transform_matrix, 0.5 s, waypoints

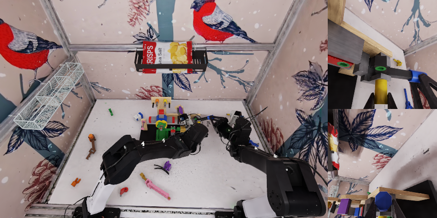R 417 -228 181, 88 44 -19, 1 -41 -91, 18. L 385 -161 153, 86 -36 -36, 0 -71 70, 15. Camera -120 -6 802, 70 4 -72, 3 -100 -2
right matrix: 0.481 0.006 0.877 0.417 -0.799 -0.409 0.441 -0.228 0.361 -0.912 -0.192 0.181; gripper: 0.018
left matrix: 0.511 0.002 0.860 0.385 0.606 -0.710 -0.358 -0.161 0.610 0.704 -0.364 0.153; gripper: 0.015

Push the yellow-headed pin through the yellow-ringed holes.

right matrix: 0.483 0.007 0.876 0.417 -0.798 -0.409 0.443 -0.228 0.361 -0.913 -0.192 0.181; gripper: 0.005
left matrix: 0.502 0.007 0.865 0.389 0.614 -0.707 -0.350 -0.158 0.609 0.707 -0.359 0.154; gripper: 0.030
